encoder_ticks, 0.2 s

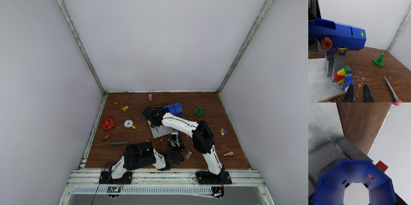R joints 53 123 106 -52 51 -52, 392 -1 154, 74 -29 -60, 67 22 71, 84. L joints -79 122 51 71 -67 -15, 235 -94 137, 98 -22 0, -21 -94 26, 15. Camera -130 49 910, 64 2 -77, 0 -100 -2
2647,3452,3255,1457,2623,1454,84,1153,3432,2630,2854,1288,1875,15

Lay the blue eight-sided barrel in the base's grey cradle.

2648,3457,3235,1481,2622,1451,71,1153,3432,2630,2854,1288,1875,14
